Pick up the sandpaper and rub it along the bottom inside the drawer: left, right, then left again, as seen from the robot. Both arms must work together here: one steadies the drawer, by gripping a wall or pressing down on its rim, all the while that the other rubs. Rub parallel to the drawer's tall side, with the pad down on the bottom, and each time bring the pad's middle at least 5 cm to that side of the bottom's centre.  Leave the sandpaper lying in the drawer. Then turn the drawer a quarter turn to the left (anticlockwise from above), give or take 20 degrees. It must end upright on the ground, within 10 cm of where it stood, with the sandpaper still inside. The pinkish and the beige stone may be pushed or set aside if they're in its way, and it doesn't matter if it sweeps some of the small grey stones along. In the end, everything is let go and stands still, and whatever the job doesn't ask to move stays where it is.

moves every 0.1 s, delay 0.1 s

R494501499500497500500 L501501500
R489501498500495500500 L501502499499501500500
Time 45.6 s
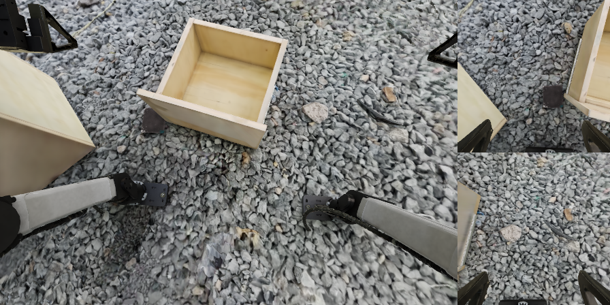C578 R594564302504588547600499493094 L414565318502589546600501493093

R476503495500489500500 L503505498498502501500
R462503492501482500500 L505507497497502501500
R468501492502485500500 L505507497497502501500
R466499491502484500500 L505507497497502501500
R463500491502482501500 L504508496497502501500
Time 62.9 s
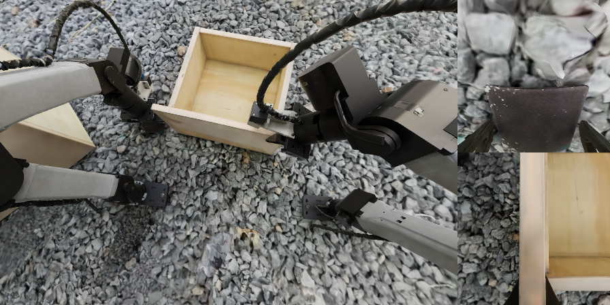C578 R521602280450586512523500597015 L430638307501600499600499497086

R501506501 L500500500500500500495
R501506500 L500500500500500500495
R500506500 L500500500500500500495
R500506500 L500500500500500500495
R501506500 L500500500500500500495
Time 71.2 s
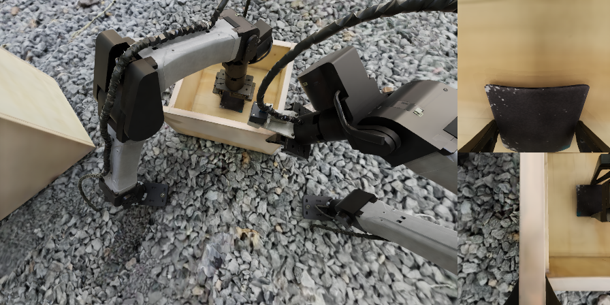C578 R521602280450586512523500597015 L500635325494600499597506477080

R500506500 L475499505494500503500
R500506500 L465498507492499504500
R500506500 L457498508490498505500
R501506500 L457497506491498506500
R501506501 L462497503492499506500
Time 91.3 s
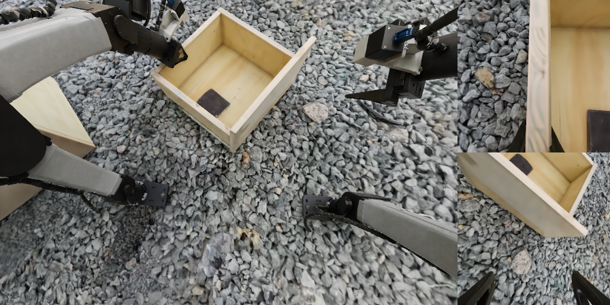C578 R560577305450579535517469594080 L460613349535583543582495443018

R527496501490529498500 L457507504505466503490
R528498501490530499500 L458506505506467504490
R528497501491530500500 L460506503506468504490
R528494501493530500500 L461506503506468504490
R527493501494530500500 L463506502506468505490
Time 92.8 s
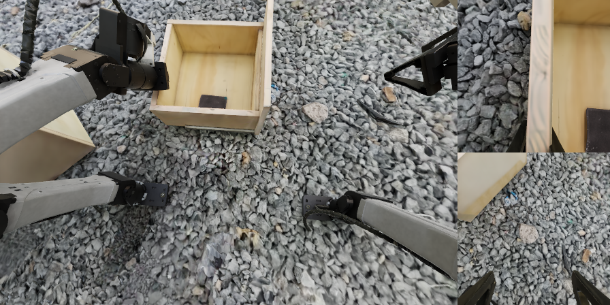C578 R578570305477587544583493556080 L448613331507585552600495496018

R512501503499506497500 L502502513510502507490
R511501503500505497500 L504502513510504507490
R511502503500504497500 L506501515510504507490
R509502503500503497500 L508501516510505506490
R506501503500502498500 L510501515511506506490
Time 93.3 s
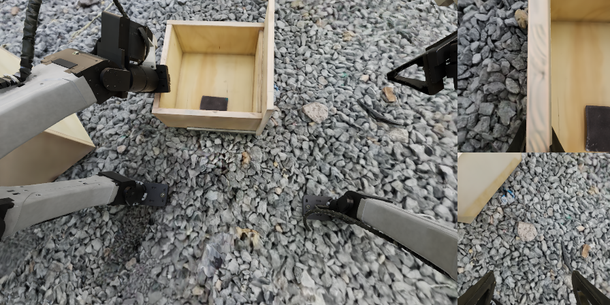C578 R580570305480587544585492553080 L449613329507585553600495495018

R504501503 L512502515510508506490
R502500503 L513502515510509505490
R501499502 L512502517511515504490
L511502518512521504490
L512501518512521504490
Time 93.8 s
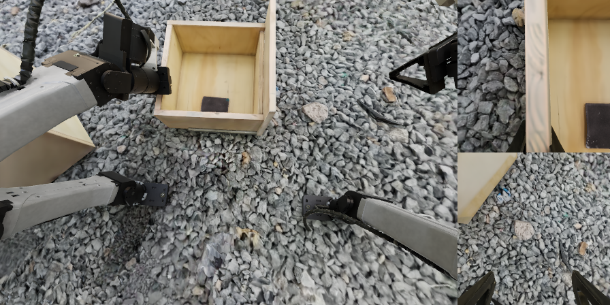C578 R581571305482588544585491552080 L449614328509585552600495492018

L513499519513520505490
L515497518513518505490
L515497518513518505490
L515497518513517505490
L515496518513517505490
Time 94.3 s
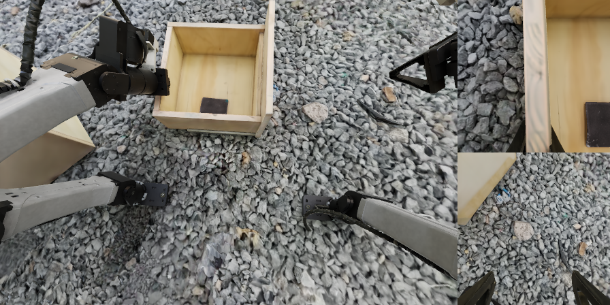C578 R581571305482588545585491552080 L449615328511585552599494490018

L515495518513517506490
L514494517512516506490
L513493517511515506490
L511494515510514506490
L509496512508512506490
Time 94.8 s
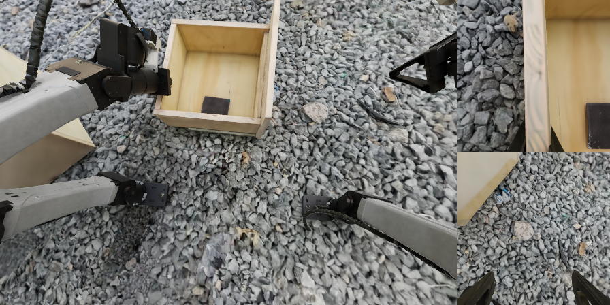C578 R581571305482588545585491552080 L451614331514581557598495483018

L505499508506509506490
L502502505503507505490
L499505502501505505490
L497506500499503505490
L496506498498502505490
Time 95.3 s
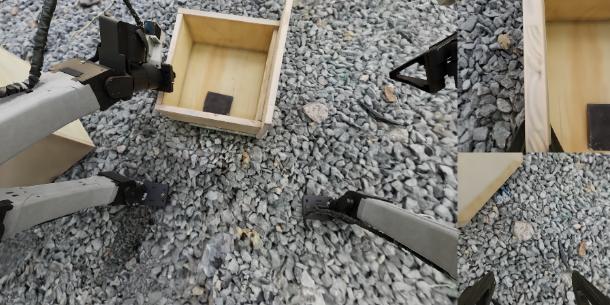C578 R581571305482588545585491552080 L454612334517577561597496477018

L495506497498502505490
L495506496498502505490
L495506496498501505490
L495506496498501504490
L495505496498501504490
L495505496498501504490
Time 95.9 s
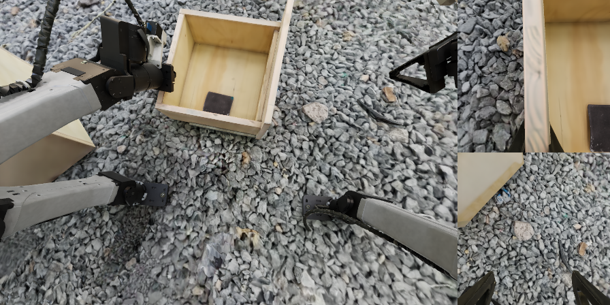C578 R581571305482588545585491552080 L454612334518577561597497476017

L495505496498501504490
L495505496498501504540
L495505496498501504540
L493506495497496502540
L479514495492486502525
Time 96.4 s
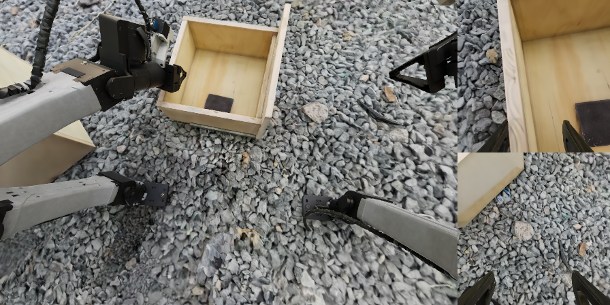C578 R581571305482588545585491552080 L459609334526574562592501461061

L477516495491484502519
L478516494491484502507
L481515494492485501500
L483513496493486500500
L488510497495489499500
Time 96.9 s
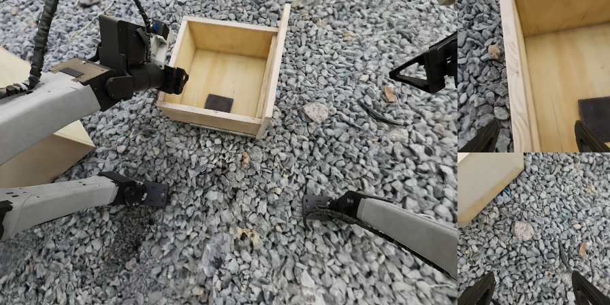C578 R581571305482588545585491552080 L456611333521577561594501466079

L492508498496492499500
L497506499497495499500
L499498498498497499500
L500488498
L500467496
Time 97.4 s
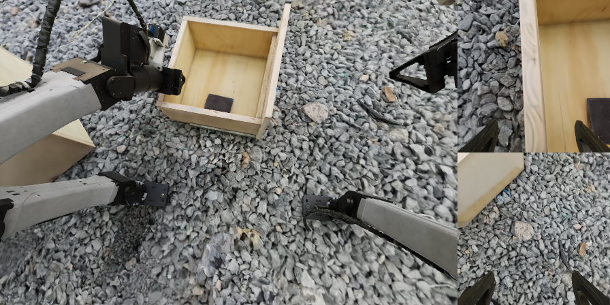C578 R581571305482588545585491552080 L453613332516580558596500474079

L499450494
L490439491502500499500
L481437487500499500500
L467448485495498502500
L460459483492498504500
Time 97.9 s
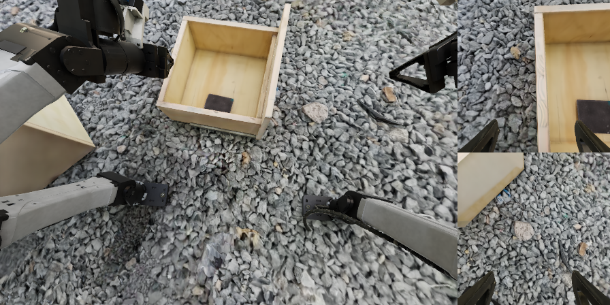C578 R581571305482588545585491552080 L448590333514578562598499479079

L457468481490498504500
L459472479489500504500
L471479481490502503500
L482487485492504502500
L496500488493507501500
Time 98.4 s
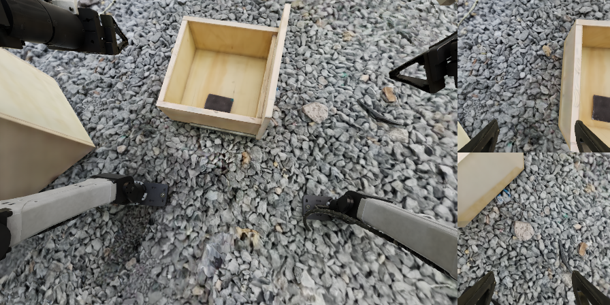C578 R581571305482588545585491552080 L429576331503582557600503491079

L503504491494507500500
L506502494497507500500
L507499497499506499500
L506497499500506499500
L506497500501505499500
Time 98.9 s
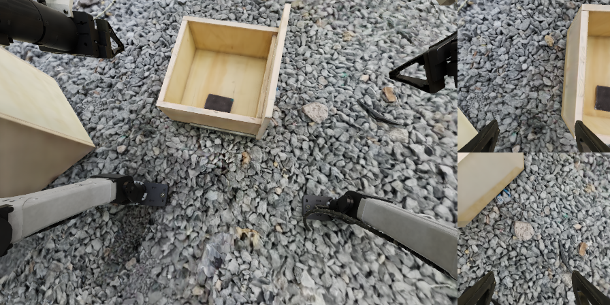C578 R581571305482588545585491552080 L429578328504585552599503488079

L505497500501504499500
L504499500501503499500
L503499500
hold
hold
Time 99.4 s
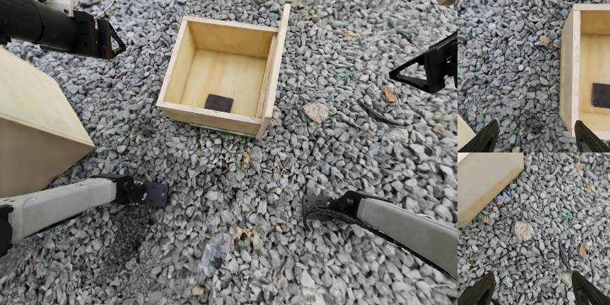C578 R581571305482588545585491552080 L430578328507585552599502484079

hold
hold
hold
hold
hold
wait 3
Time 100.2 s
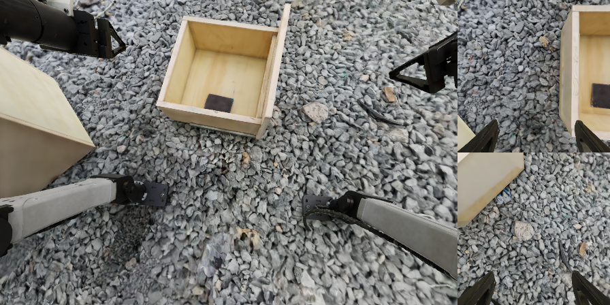C578 R581571305482588545585491552080 L430577328507585553599502484079

hold
hold
hold
hold
hold
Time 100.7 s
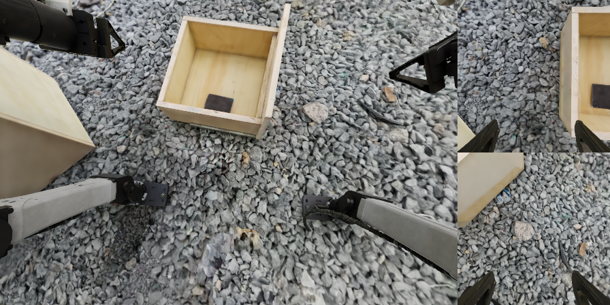C578 R581571305482588545585491552080 L430577328507585553599502484079

done
